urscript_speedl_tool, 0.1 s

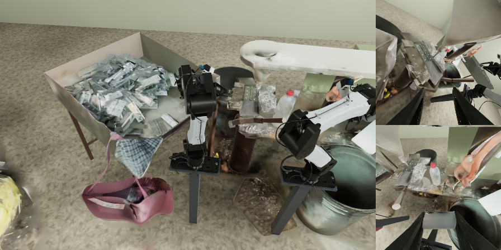R 551 676 727, -7 65 76, 100 7 3, 55. L 151 739 918, 90 31 31, 44 -65 -62, 53. Camera 909, 0 72 69, 100 0 0

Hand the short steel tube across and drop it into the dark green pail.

speedl(in_tool([-0.073, 0.096, 0.013, -0.18, -0.31, 0.17]), a=5) # right
rq_move(216) # right
speedl(in_tool([0.014, -0.087, -0.022, 0.15, 0.00, 0.26]), a=5) # left
rq_move(115) # left
